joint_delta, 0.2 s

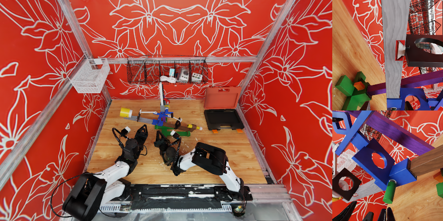R joints 68 126 57 79 47 53, 305 115 154, 93 34 13, 28 -43 -86, 0. L joints -22 63 11 48 -12 -69, 325 204 174, 98 -19 -8, 1 -36 93, 39. Camera -138 59 881, 65 1 -76, 0 -100 -1

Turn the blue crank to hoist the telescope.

L497504501516497498501
